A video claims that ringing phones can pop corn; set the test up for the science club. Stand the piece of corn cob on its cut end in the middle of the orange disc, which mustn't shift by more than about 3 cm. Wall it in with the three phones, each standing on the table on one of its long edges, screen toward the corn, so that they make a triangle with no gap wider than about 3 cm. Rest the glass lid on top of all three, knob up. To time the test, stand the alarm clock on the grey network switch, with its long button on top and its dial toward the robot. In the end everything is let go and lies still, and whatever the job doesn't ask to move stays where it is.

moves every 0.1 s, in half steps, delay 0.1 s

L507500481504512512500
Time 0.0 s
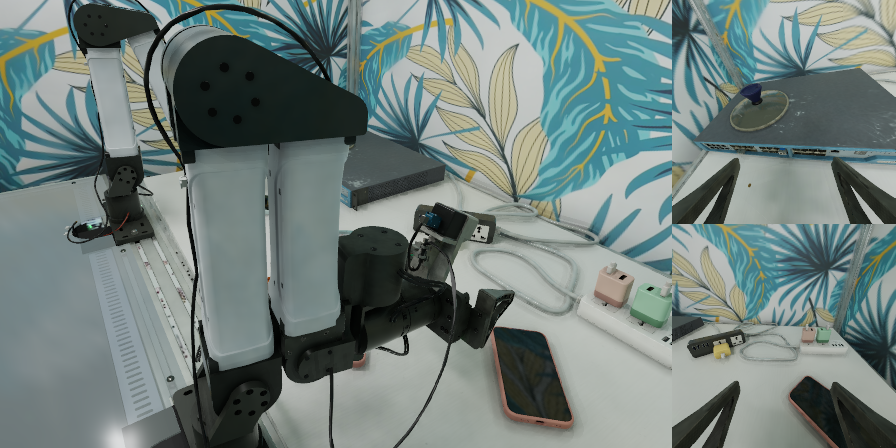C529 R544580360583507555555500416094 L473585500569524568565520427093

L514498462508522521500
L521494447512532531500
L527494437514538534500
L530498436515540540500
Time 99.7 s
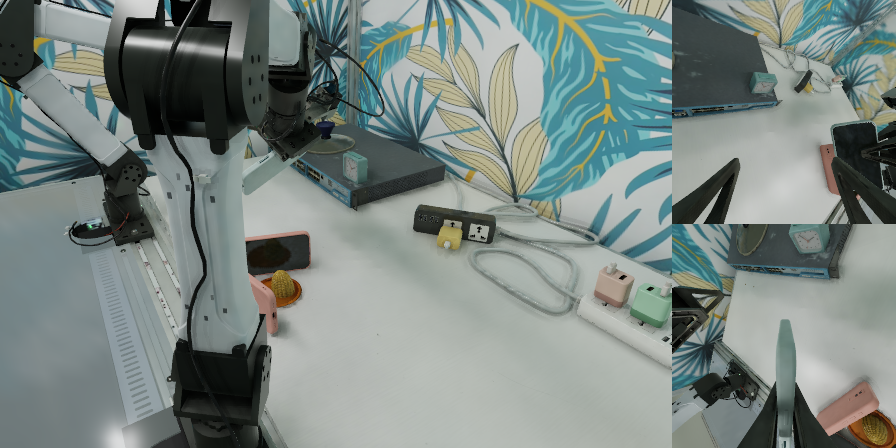C529 R476565427486578560570551450012 L466562474583554486516453413093

R505480449484484495490 L508528547507504516500
R505482449484484495490 L508532545506504518495
R505486447483482494490 L508528552508504517495
R508486441479480492490 L515528571510502518500
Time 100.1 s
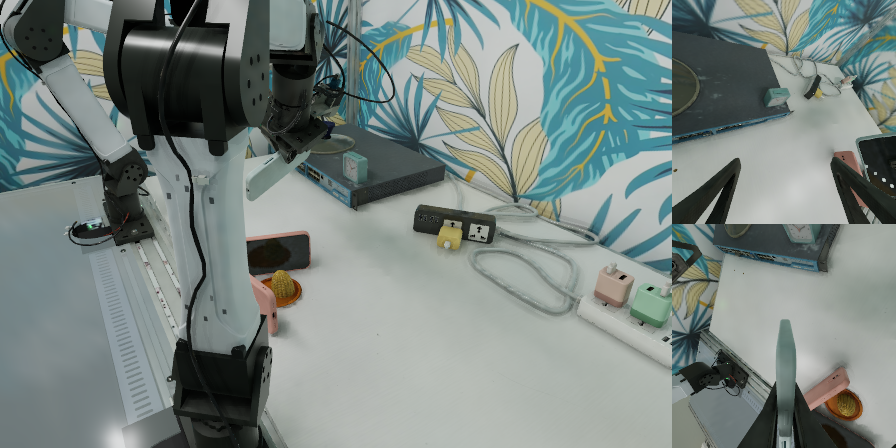C529 R478563421486584552575544450012 L471561485582556489515460410089

R504488451484484495490 L505534550505500519500
R505492449483484494490 L503540549504500521500
R506496445478484494490 L504540554505500522500
R509494440475482491490 L511540573509498524500
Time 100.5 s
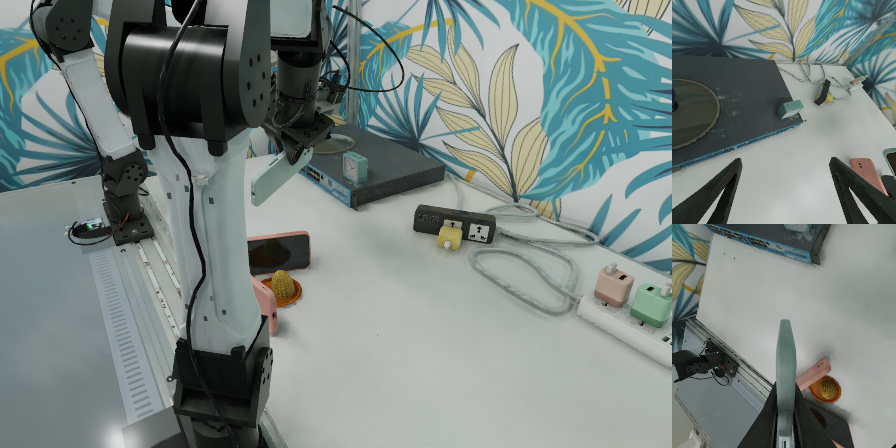C529 R480562415486588545580537452012 L477559495582557492514467406089

R509494451481486493490 L501544555504498524500
R508504449476486493490 L499548551504498524500
R510512442474486493490 L500550557504498524500
R514508438470484491490 L508550571506498525500
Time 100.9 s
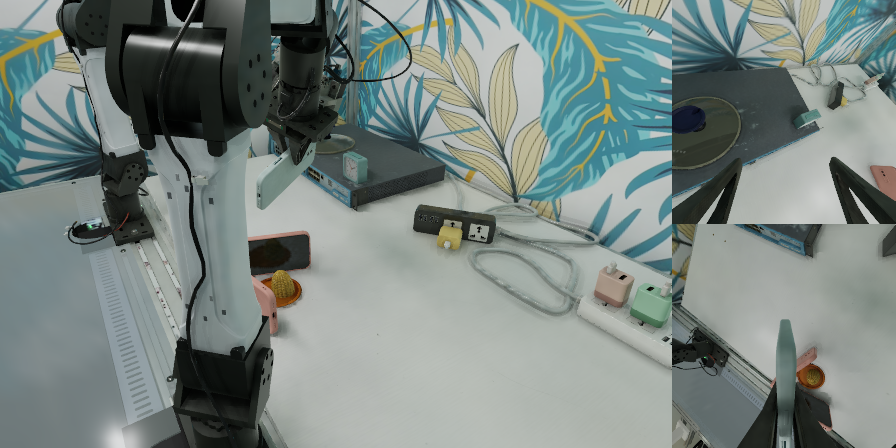C529 R482560410488592538585529455012 L482558506581558497513475404089

R510510450476488493490 L500552554503496525500
R511514448474486493490 L498556553503496525500
R510520442470486491490 L499556556503496525500
R513518437468484492490 L507556572506496525500
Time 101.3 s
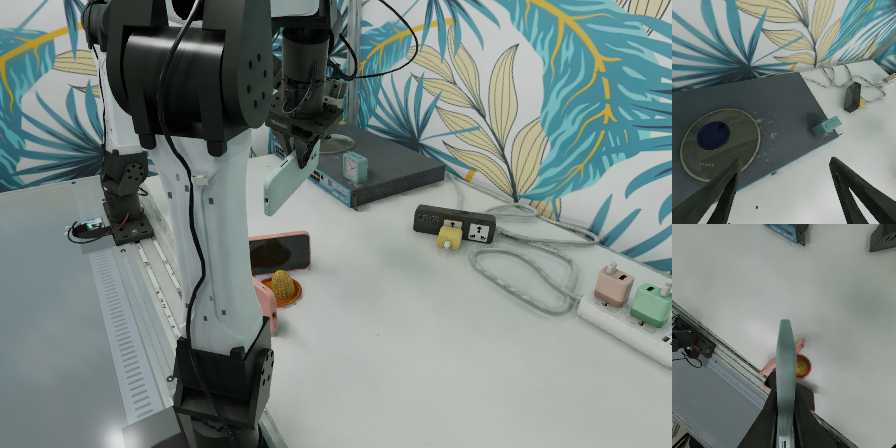C529 R485560404491595530588521459012 L487558516580560501514484402089

R511516448471488494490 L497560555501496524500
R512522446471488494490 L495566553500496526500
R511528444469486493490 L498568557500498526500
R513532437468486492490 L503568568503498525500
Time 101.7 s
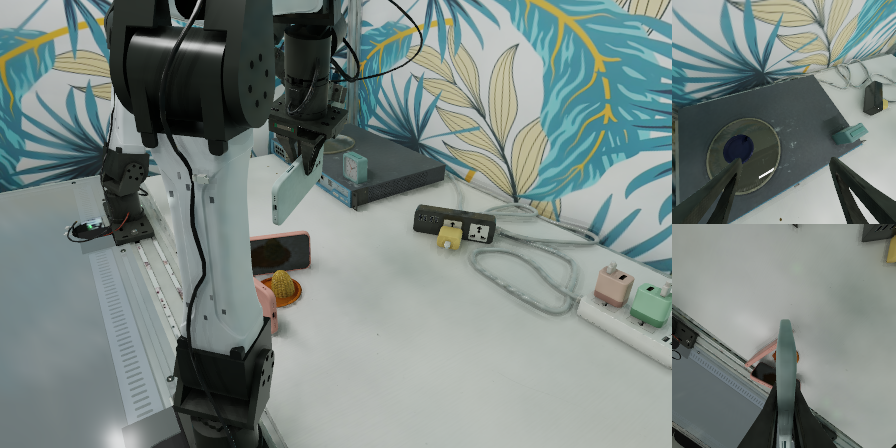C529 R487561400494597523591514462012 L492559526579561506514491401089

R510532442469488493490 L494572552499496525500
R507540443470488496490 L488580539496496526500
R504544444469490497490 L487578529497496524500
R504546444471492498490 L488576530495496523500
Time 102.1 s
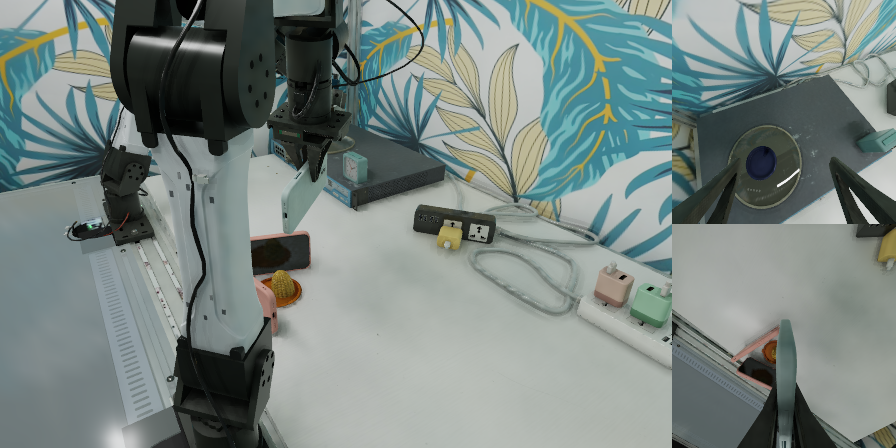C529 R489564396499599516594507467012 L496562536578562510514498401089

R504540448473492498490 L486576527495496523500
R502534452475494499490 L484570526494496522500
R501528456478494498490 L481568519492494521500
R500524458479496499490 L479566515492494521500
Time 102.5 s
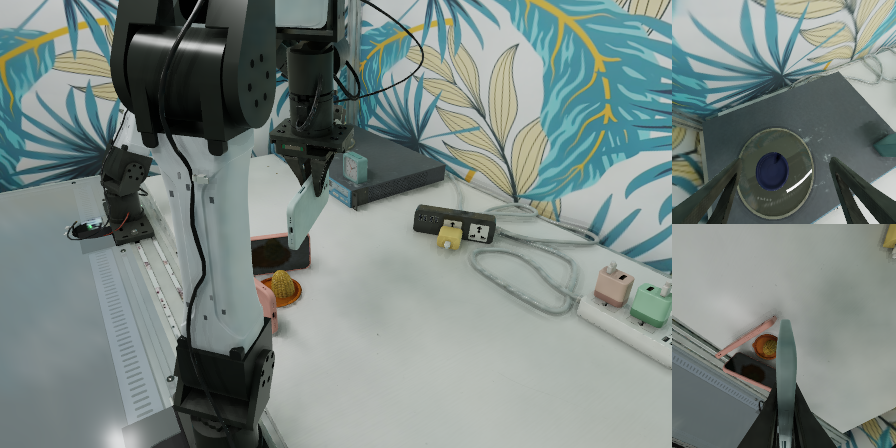C529 R491567393501599510595502469012 L498565540577563512513502401089

R499526460481496500490 L478568512492494521500
R499524460481496500490 L479566515492496521500
R499522460481496500490 L481566516493496519500
R499518464483498501490 L478564512490494520500
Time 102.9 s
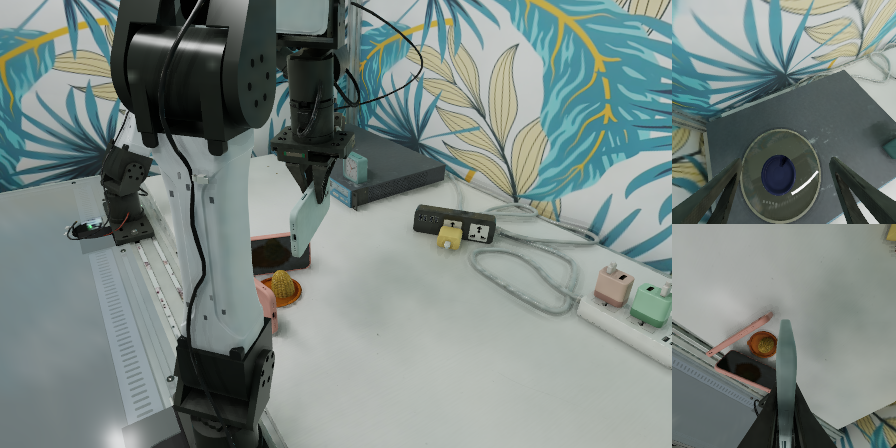C529 R491570391502600507596500471012 L499566542576563513513504401089

R498514466485498502490 L475564506488494519500
R497514467485500502490 L475560503488494519500
R494514468485500502490 L474558500488494519500
R494514468485500502490 L474558500488494519500
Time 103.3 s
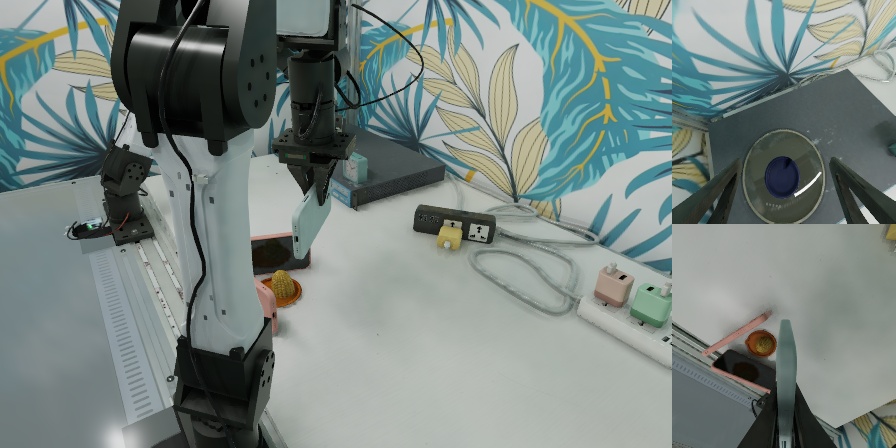C529 R492570391502600506596499471012 L499567543576564513513504401089

R494514468486500503490 L474558500488494519500
R495510471486500503490 L475554499488496516500
R496506476489500503490 L480544495489498514500
R496500483494500501490 L488526493492500509500
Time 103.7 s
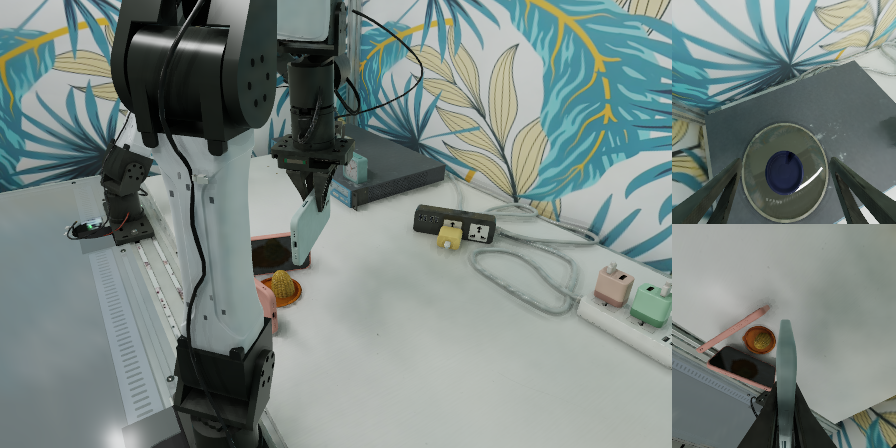C529 R491571388502600502596499471012 L497572544572568513516502401089

R498500492 L495512492495500504500
R499500494 L499502494
L502498497
L502498497
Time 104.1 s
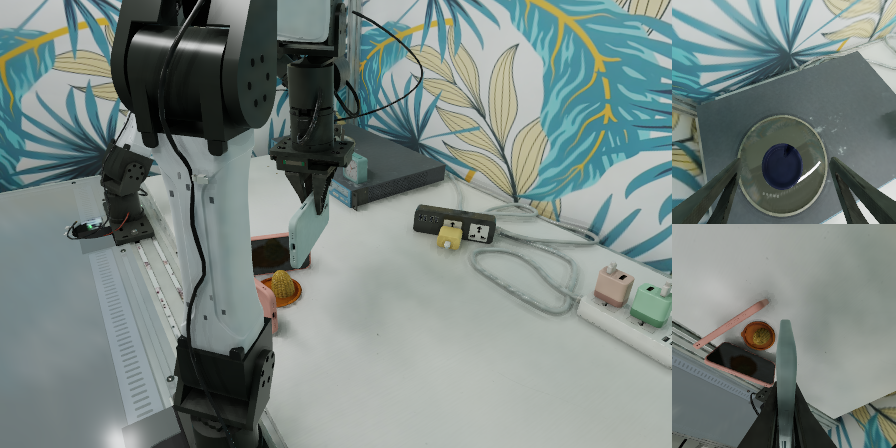C529 R491572387501600500596499471012 L496574543570570511516500401089

L502498497
L502498497
L502496497
L503494499
L503492499
L503492499
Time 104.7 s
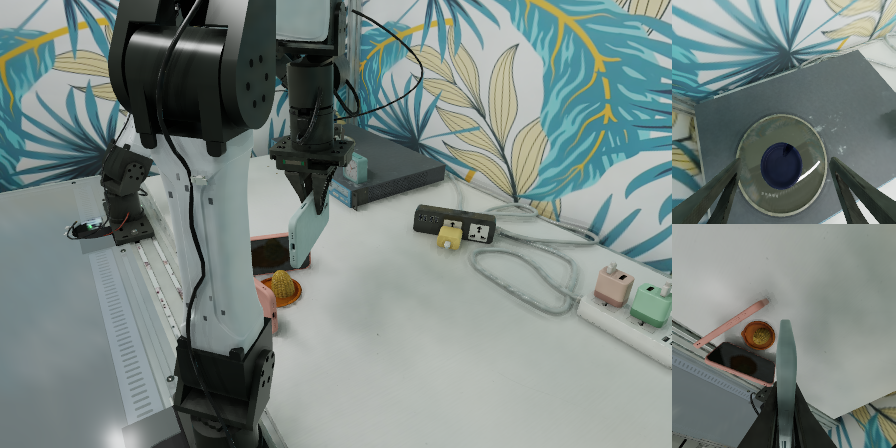C529 R491571387501600500596499472012 L496575543570571511516500401089

L503492499
R499526502 L503492499
R498552503 L503494499
R499574506 L503494499
R498578518 L503494499
R500574526508500498490 L501494498
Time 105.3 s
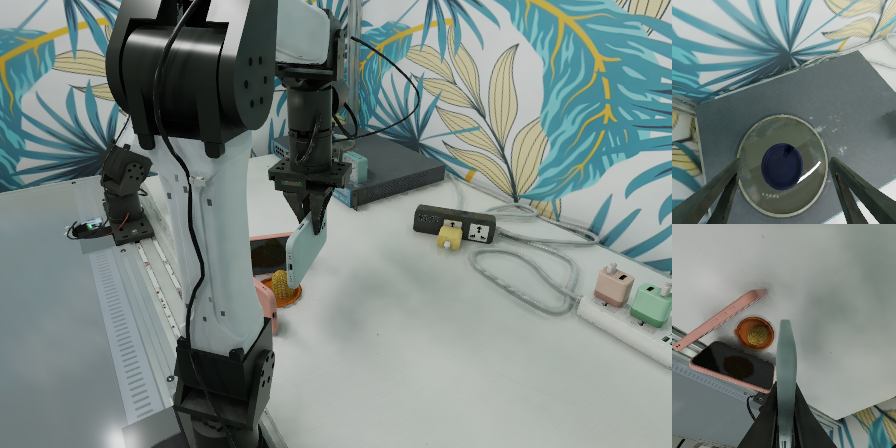C529 R490582384500600496596499472012 L496575543570570511516500401089

R500566531509500496490 L501494498
R501556529509500496490 L501494498
R501548529508500498490 L501496498
R499544525 L501494498
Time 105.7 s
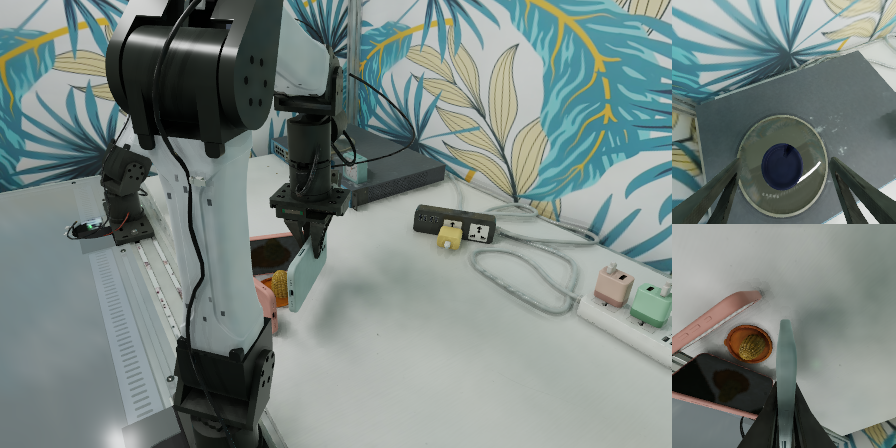C529 R490589384501600498596499472012 L496575543570570511516500401089

R498540522 L501496498
R496534518 L500496500
R497532517 L500496500
R495530516 L500496500
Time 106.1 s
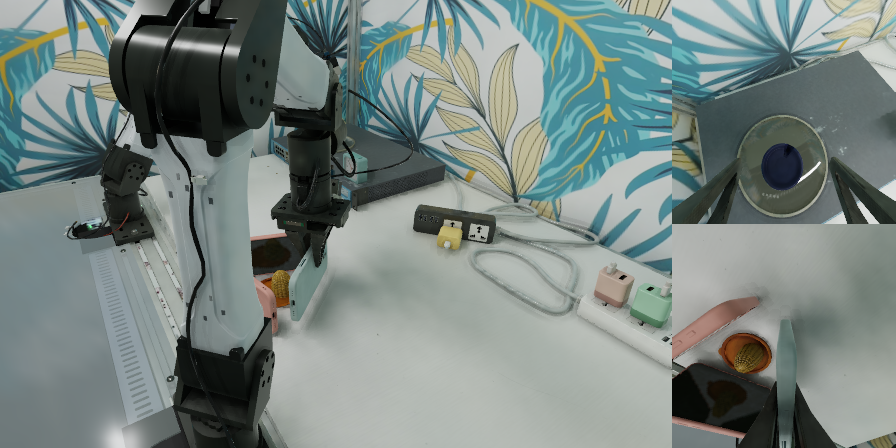C529 R490594386501600501596499472012 L496575543570570511516500401089

R494532513 L501496498
R494532513
R494530513
R494524513
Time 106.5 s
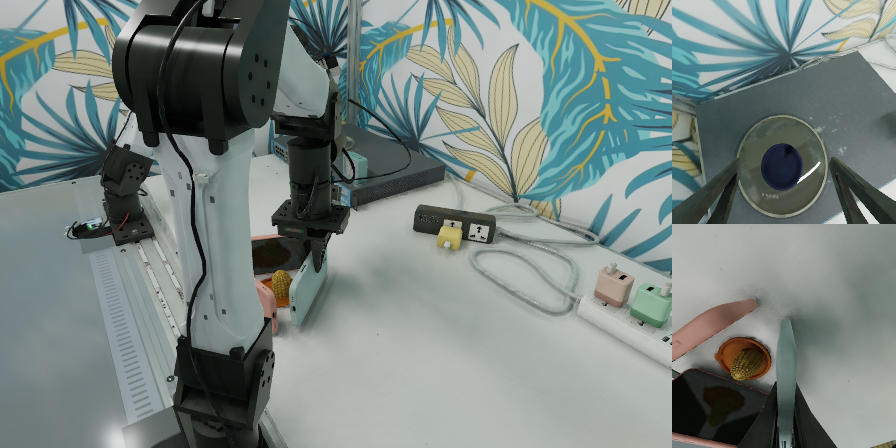C529 R490597386502600501596499472012 L496575543570570511516500401089

R495518511
R494514510
R495514509
R495514509
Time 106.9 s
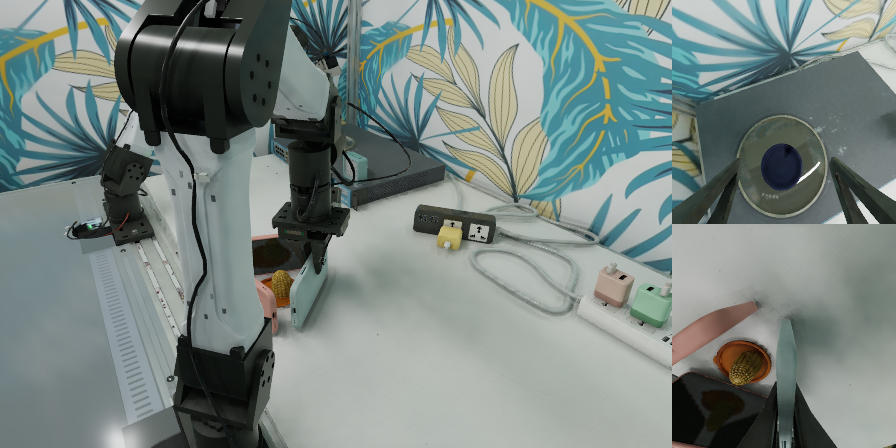C529 R490597386502600501596499472012 L496575543570570511516500401089

R495514509
R494512506
R497508505
R497508505
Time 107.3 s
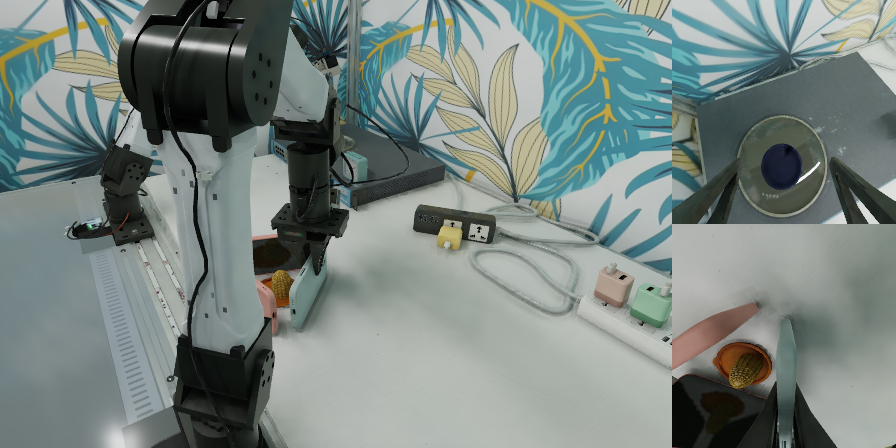C529 R490598387502600501596498472012 L496574543570570511516500401089

R497508505
R498508503
R499508502
R499508502
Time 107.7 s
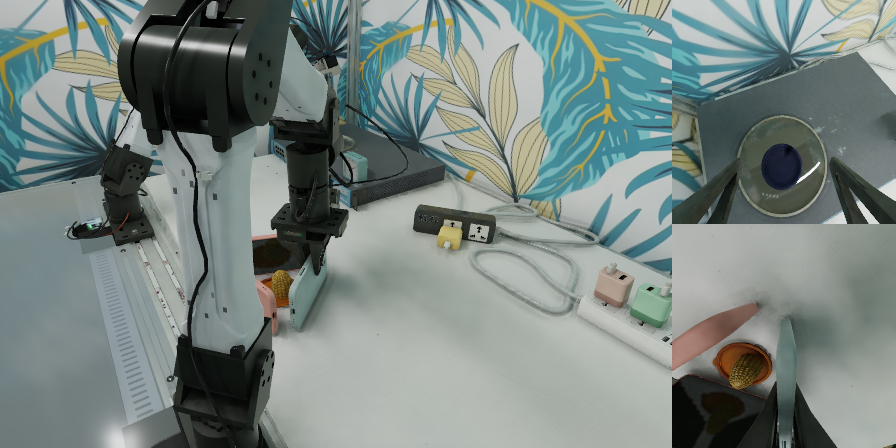C529 R490598387502600501596498472012 L496574543570570511516500401089

R497508501
R497508501
R497508501
R499508502
R497508501
R497508501
R497508501497500501528 L501520506
R497508501497500501528 L502534508
R499506502499500502521 L502542508
R501494498 L501548506
R501490498 L503548507
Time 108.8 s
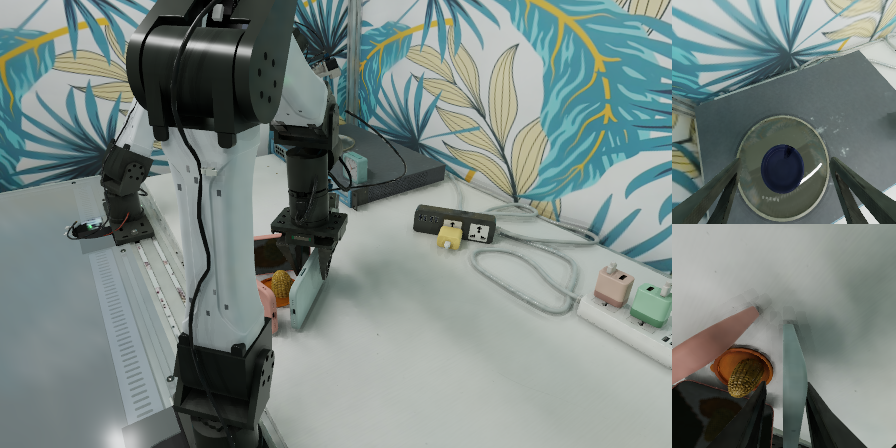C529 R489600388502600499596498472039 L496576544571569512516501401089

R501490498 L501550506
R502490497 L501544506
R501492498 L501546506
R501492498 L501548506
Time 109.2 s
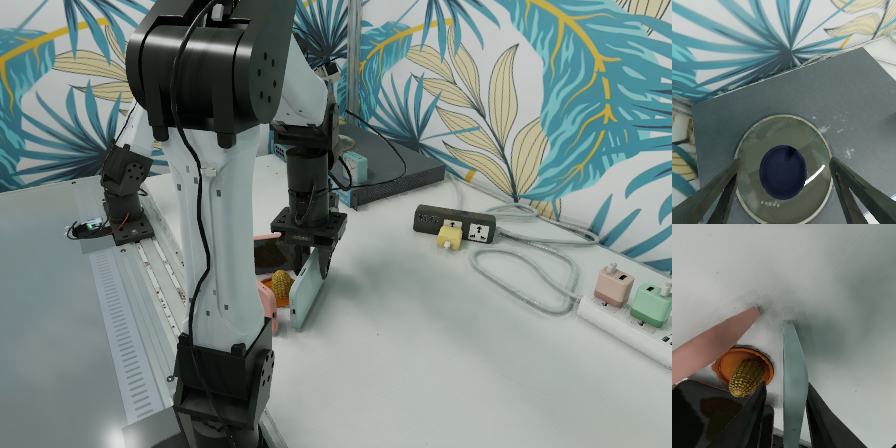C529 R489600388502600500596498472039 L496578544571569512516502401089

R499496497 L500552504
R500498496 L498556503495500504500
R500500496 L499556502495500504500
L500552504495500504500
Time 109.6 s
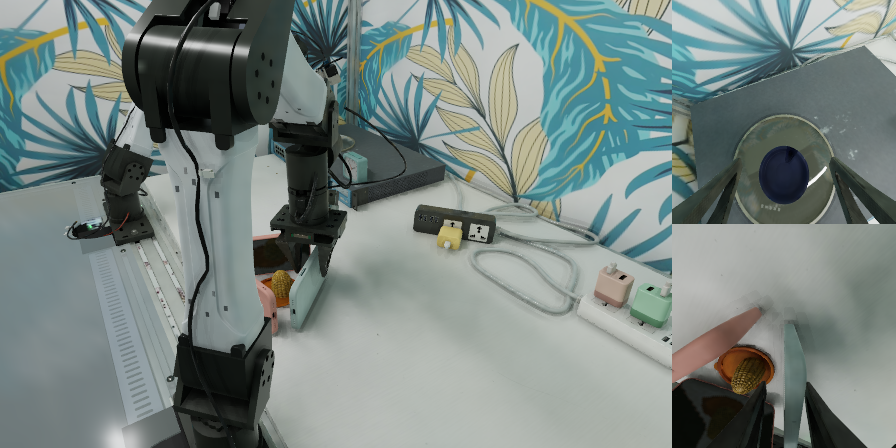C529 R489599388502600501596499472039 L496580544572568513516502401089

L500546504495500504500
L500544504494500506500
L498544503494500506500
L499544502494500506500
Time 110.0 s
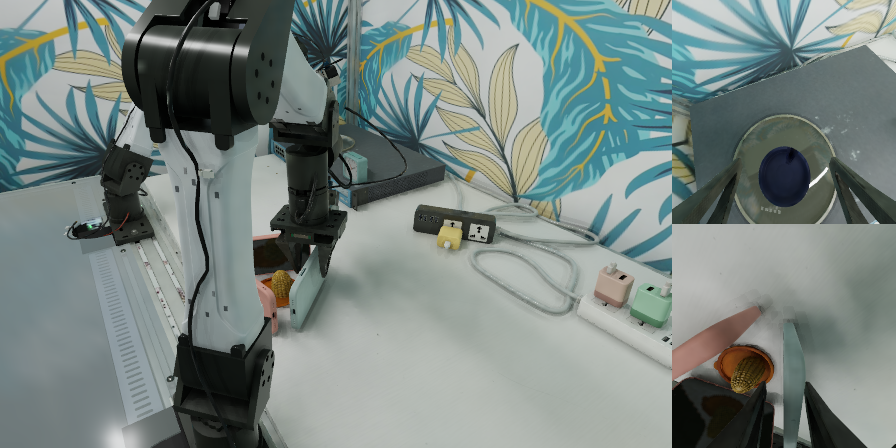C529 R489599388502600501596499472039 L497580544572568513516503401089

L499544502494500506500
L499540502494500506500
L497530501495500504500
L499512502
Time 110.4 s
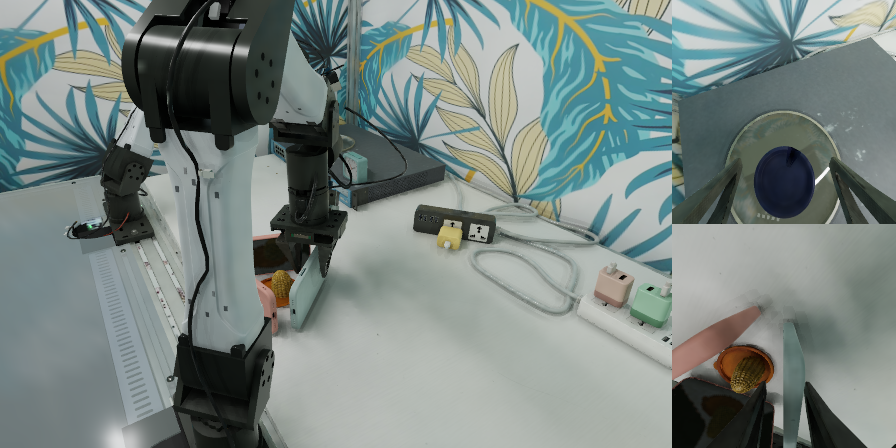C529 R489599387502600501596499472039 L496586544571570511515500401089

hold
L499496502
L499496502
L499496502
L499496502
L499496502
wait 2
L499496502
hold
L499498502502500501460
